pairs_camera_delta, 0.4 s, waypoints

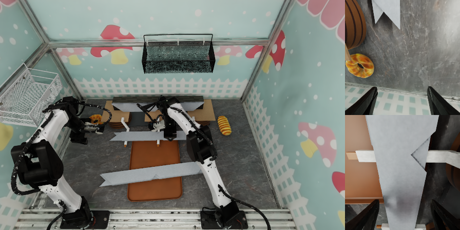R -13 104 992, 0 63 78, -3 -78 63, 78. L -444 104 897, -1 50 86, 1 86 -50, 78. Camera 894, 0 -63 -78

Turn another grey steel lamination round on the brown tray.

R: position x=-13 y=+5 z=+2 rotation rx=-0.6 ry=+0.9 rz=+0.2 grip=-1 | L: grip=-1
